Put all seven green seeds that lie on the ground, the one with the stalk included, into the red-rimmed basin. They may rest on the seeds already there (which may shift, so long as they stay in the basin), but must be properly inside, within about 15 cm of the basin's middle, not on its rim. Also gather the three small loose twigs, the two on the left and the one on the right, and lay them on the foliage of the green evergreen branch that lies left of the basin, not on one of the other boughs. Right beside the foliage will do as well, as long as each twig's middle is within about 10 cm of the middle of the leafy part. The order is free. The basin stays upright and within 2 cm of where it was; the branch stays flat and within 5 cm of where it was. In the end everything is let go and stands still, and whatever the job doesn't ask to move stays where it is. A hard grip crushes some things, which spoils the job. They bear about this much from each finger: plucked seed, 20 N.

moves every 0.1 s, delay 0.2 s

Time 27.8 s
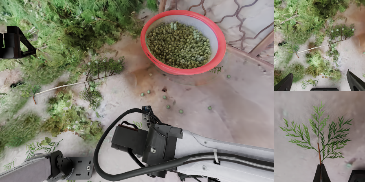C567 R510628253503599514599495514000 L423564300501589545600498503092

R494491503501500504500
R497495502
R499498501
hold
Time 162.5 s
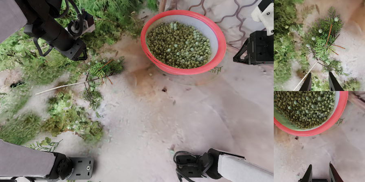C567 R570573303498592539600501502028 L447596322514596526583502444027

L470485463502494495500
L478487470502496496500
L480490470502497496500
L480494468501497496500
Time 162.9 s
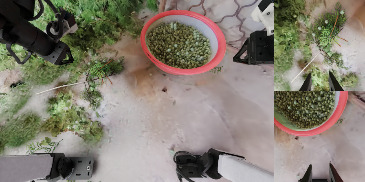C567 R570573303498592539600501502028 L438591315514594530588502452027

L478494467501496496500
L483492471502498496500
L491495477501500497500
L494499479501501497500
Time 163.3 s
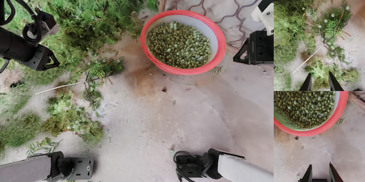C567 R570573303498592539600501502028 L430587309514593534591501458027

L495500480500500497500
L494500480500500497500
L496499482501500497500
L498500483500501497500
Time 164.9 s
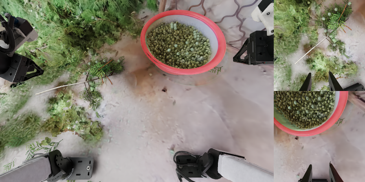C567 R571573303498592539600501502028 L423585300516592537592499460027

hold
hold
hold
hold
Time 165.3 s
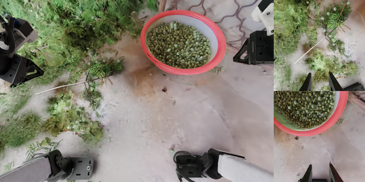C567 R571573303498592539600501502028 L424585300517592536592499460027

hold
hold
hold
hold
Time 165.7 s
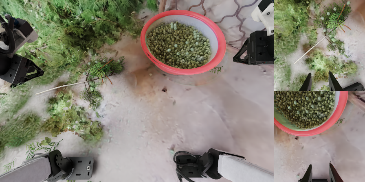C567 R571573303498592539600501502028 L424585300517592536592499460027

hold
hold
hold
hold
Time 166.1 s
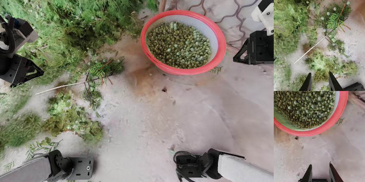C567 R571573303498592539600501502028 L424585300517592536592499460027

hold
hold
hold
hold
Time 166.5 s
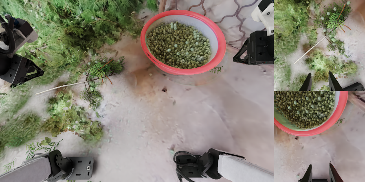C567 R571573303498592539600501502028 L424585300517592536592499460027

done
